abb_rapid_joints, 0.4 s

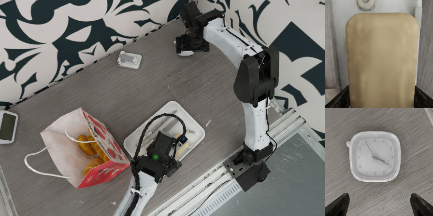R joints -6 131 115 -56 7 23, 514 -383 80, 28 -17 -94, -50 -87 1, 91. L joints -58 106 65 -31 8 22, 187 -39 29, 4 -33 -94, -99 -14 0, 86. Camera 157 0 756, 27 -17 -95, -55 -83 0
T_ROB_R: MoveAbsJ [-6.2,130.8,115.2,-56.4,7.4,22.7], vmax, fine, tool0;
T_ROB_R: g_MoveTo 91.3;
T_ROB_L: MoveAbsJ [-58.2,106.3,65.2,-31.4,7.5,22.4], vmax, fine, tool0;
T_ROB_L: g_MoveTo 86.2;

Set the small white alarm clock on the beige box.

T_ROB_R: MoveAbsJ [-6.1,130.9,115.1,-56.3,7.3,22.6], vmax, fine, tool0;
T_ROB_R: g_MoveTo 92.0;
T_ROB_L: MoveAbsJ [-57.9,104.4,65.8,-33.9,7.6,22.6], vmax, fine, tool0;
T_ROB_L: g_MoveTo 86.9;
